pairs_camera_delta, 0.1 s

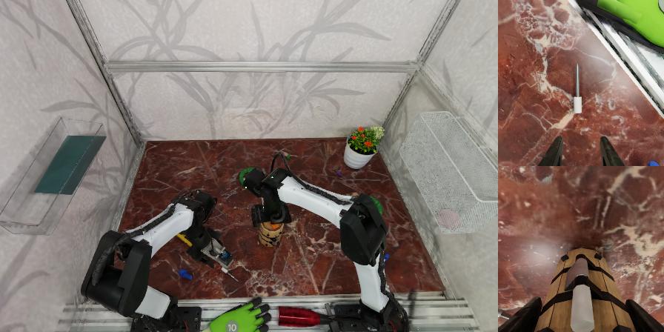R 74 200 879, 0 64 77, 99 -12 10, 79. L -106 301 815, 35 78 52, -60 61 -52, 35. Camera 885, 1 -63 -78

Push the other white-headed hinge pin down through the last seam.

R: position x=+0 y=+0 z=+0 rotation rx=+0.0 ry=+0.0 rz=+0.1 grip=-7 | L: position x=+9 y=+16 z=+15 rotation rx=+0.3 ry=+0.3 rz=-0.2 grip=+1
